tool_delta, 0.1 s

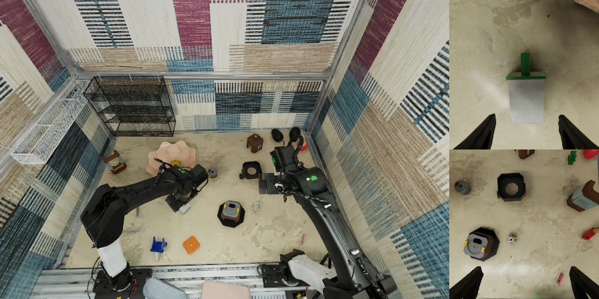R 173 635 376, -1 86 52, 100 0 3, 93. L -196 826 404, -24 95 19, 70 3 72, 67. Camera 893, -1 77 64, 100 1 0

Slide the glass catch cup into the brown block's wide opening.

R500500500 L512500510498504493499
